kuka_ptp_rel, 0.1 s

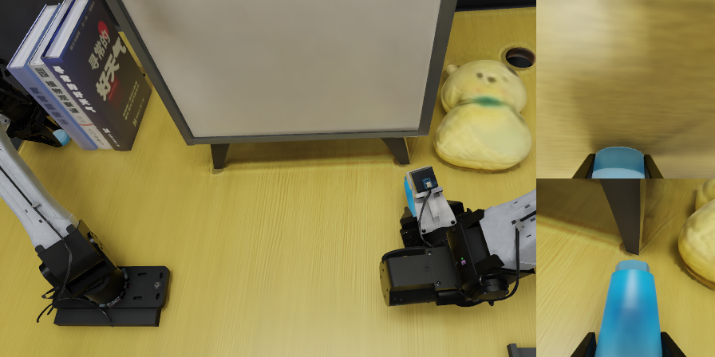R joints 96 101 43 -28 57 76, 114 -123 46, 83 12 -54, 23 -96 14, 45. L joints 36 132 101 -71 12 -49, 336 602 17, -3 -28 -96, 100 -6 -1, 33. Camera -225 -5 728, 51 17 -84, 4 -98 -17

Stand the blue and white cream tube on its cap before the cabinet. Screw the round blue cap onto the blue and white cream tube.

R: GRIP(35.4)
L: PTP_REL {A1 -0.05, A2 -0.07, A3 0.51, A4 -0.54, A5 0.01, A6 -0.04}
L: GRIP(24.4)
